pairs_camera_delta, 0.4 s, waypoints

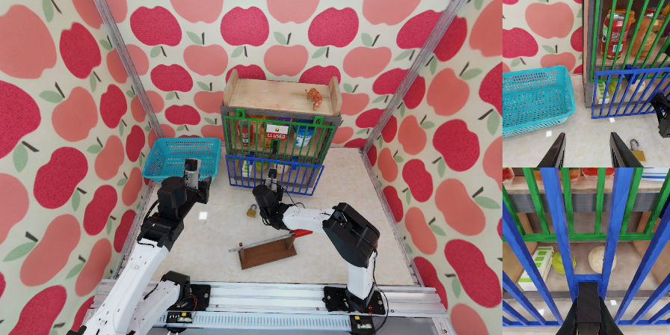R 87 56 892, 15 -59 80, 99 12 -10, 17. L -166 36 715, 25 -50 83, 97 20 -16, 41. Camera 867, 0 -62 -78

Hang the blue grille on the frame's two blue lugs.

R: position x=-2 y=-13 z=+7 rotation rx=-0.1 ry=-1.3 rz=-0.7 grip=-17 | L: position x=+0 y=+0 z=+0 grip=+1
